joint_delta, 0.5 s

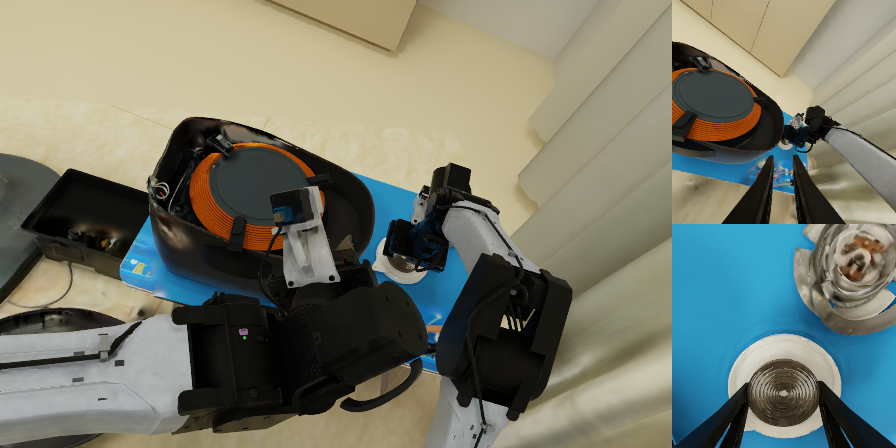R joints -2 133 104 -45 0 0, 512 -243 19, 29 -1 -96, -3 -100 0, 67. L joints -65 85 71 -19 -55 -65, 291 -68 293, 94 -10 -31, 10 -82 56, 22. Camera 2 1 700, 61 -11 -78, 16 -95 26

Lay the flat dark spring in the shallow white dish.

R498504504494498503515 L500500500500500500501
